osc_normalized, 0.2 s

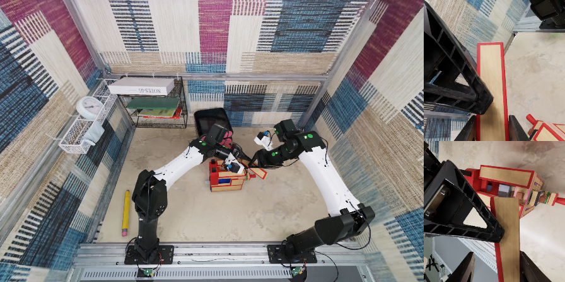R 279 -138 271, 9 59 -80, 26 -79 -55, 49. L 301 -111 253, -23 -91 -34, -48 41 -77, 32. Camera -105 47 911, 63 -1 -78, -1 -100 1

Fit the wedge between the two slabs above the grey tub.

[-0.009, -0.049, 0.079, 0.002, -0.007, -0.003, -0.11, 0.000, -0.005, 0.000, 0.000, 0.000, 0.000, 1.00]
